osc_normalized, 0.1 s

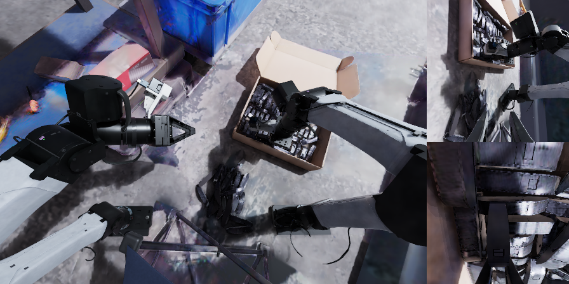R 264 -236 42, -9 -2 -100, 90 -42 -7, 16. L 228 60 242, 18 -86 -48, -28 -51 81, 26. Camera 87 -1 610, 29 -1 -96, -1 -100 0

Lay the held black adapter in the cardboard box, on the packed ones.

[-0.011, 0.009, 0.003, 0.010, 0.011, 0.000, 0.40, 0.000, 0.000, 0.000, 0.000, 0.000, 0.000, 0.45]
